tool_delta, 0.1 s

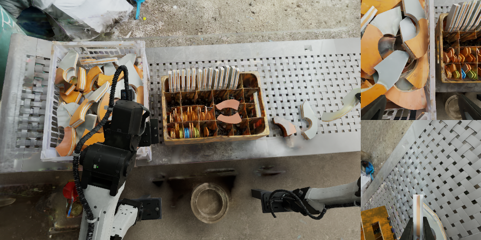R 689 732 275, -15 74 65, 71 54 -45, 12. L -119 603 132, -3 87 48, 100 1 5, 94. Camera 914, 2 97 24, 100 -2 0

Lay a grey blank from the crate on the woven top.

R483570522507469518488 L500500500
